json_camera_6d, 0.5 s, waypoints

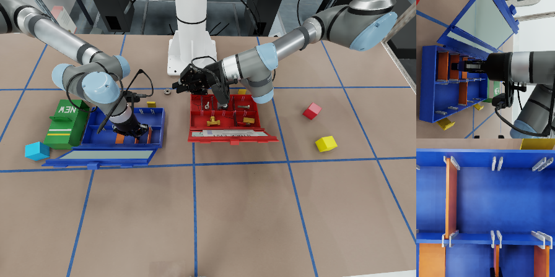R -297 -8 734, -5 42 91, 100 -2 7, 3. L -104 -178 613, -92 19 33, -38 -37 -85, 25. Camera 704, 5 -42 -91
{"right": {"position": [-0.297, -0.008, 0.734], "rotation": [-0.046, -0.907, 0.419, 0.998, -0.020, 0.066], "gripper": 0.003}, "left": {"position": [-0.104, -0.178, 0.613], "rotation": [0.043, 0.909, -0.415, -0.379, -0.369, -0.849], "gripper": 0.025}}

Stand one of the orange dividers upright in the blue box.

{"right": {"position": [-0.297, -0.009, 0.731], "rotation": [-0.045, -0.907, 0.419, 0.998, -0.019, 0.066], "gripper": 0.019}, "left": {"position": [-0.104, -0.178, 0.613], "rotation": [0.044, 0.909, -0.414, -0.380, -0.368, -0.849], "gripper": 0.024}}
